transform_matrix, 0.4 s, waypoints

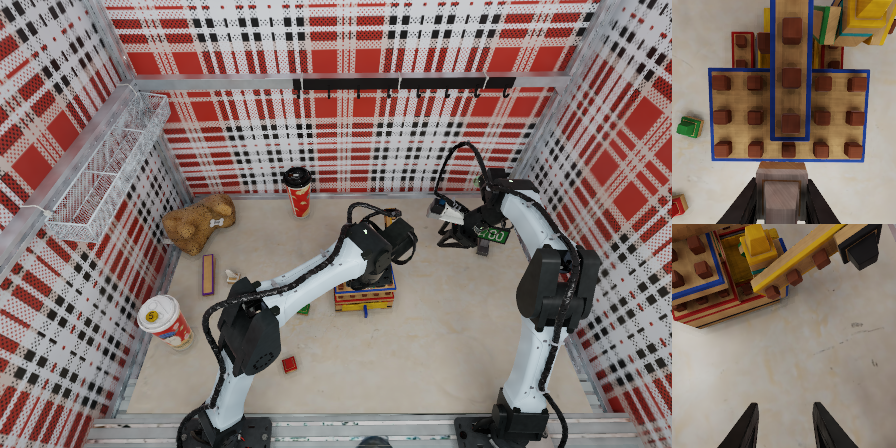R 440 -231 160, 15 55 -82, 96 -26 0, 39. L 312 -13 172, 36 1 -93, 6 -100 2, 31. Camera -122 57 899, 64 0 -77, -1 -100 -1
right matrix: 0.215 0.965 0.154 0.440 0.790 -0.264 0.553 -0.231 0.574 0.003 -0.819 0.160; gripper: 0.039
left matrix: 0.932 0.059 0.357 0.312 0.061 -0.998 0.006 -0.013 0.357 0.016 -0.934 0.172; gripper: 0.031

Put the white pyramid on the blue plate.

right gripper: 0.038
left matrix: 0.923 0.077 0.377 0.316 0.073 -0.997 0.024 -0.018 0.378 0.006 -0.926 0.163; gripper: 0.017
